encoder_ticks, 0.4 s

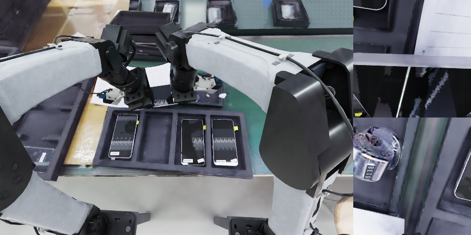R joints 34 119 100 -60 3 113, 377 12 95, 18 7 -98, -97 -17 -19, 7. L joints -8 102 73 -44 17 -113, 376 123 99, 24 -33 -91, 96 23 17, 76. Camera 50 2 551, 48 4 -88, 4 -100 -3
2432,3404,3185,1371,2077,3336,7,1954,3204,2883,1544,2242,765,76

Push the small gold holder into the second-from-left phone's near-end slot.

2436,3403,3187,1371,2015,3334,0,1954,3204,2883,1539,2243,766,60
